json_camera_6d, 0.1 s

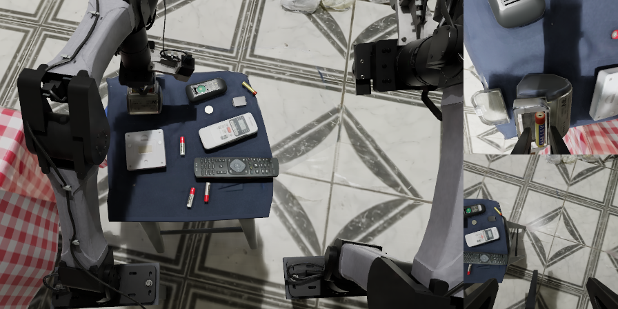R 234 -130 586, -2 -16 99, 100 -8 1, 92. L -194 -150 858, -6 42 90, 3 91 -42, 20. Camera 814, -1 -36 -93
{"right": {"position": [0.234, -0.130, 0.586], "rotation": [-0.078, -0.984, -0.162, 0.997, -0.081, 0.008], "gripper": 0.092}, "left": {"position": [-0.194, -0.150, 0.858], "rotation": [0.997, -0.003, 0.072, 0.033, 0.907, -0.420], "gripper": 0.020}}

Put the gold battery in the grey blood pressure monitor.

{"right": {"position": [0.234, -0.130, 0.586], "rotation": [-0.078, -0.984, -0.162, 0.997, -0.080, 0.009], "gripper": 0.092}, "left": {"position": [-0.194, -0.150, 0.858], "rotation": [0.997, 0.000, 0.079, 0.034, 0.905, -0.424], "gripper": 0.019}}
